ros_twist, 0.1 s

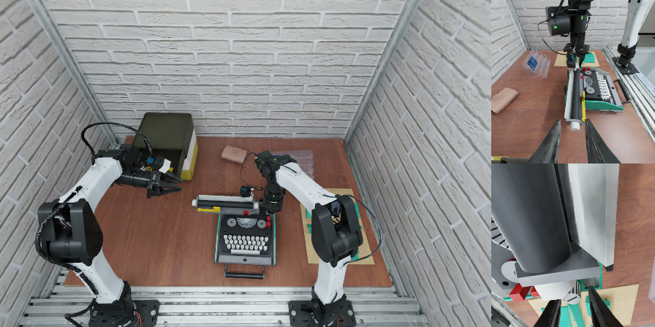R 318 -163 101, 0 -2 -100, 98 -21 0, 30. L 333 156 225, 2 -94 -34, -100 -2 0, 31. Camera -124 -56 905, 63 -1 -78, 0 -100 1

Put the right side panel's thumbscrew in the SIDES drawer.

right_twist: {linear: {x: 0.000, y: 0.000, z: 0.000}, angular: {x: 0.00, y: -0.02, z: -1.93}}
right_gripper: {position: 0.031}
left_twist: {linear: {x: 0.000, y: 0.000, z: 0.000}, angular: {x: 0.00, y: 0.00, z: 0.00}}
left_gripper: {position: 0.030}
